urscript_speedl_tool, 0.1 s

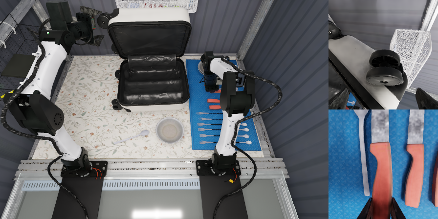R 276 774 596, 30 94 12, 0 13 -99, 25. L -267 445 687, 40 33 85, 10 -94 32, 93. Camera 827, 1 86 52, 100 -1 0

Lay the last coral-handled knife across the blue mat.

speedl(in_tool([-0.011, 0.004, 0.023, 0.00, 0.00, 0.00]), a=5) # right
rq_move(255) # right
speedl(in_tool([0.000, 0.000, 0.000, 0.00, 0.00, 0.00]), a=5) # left
rq_move(1) # left
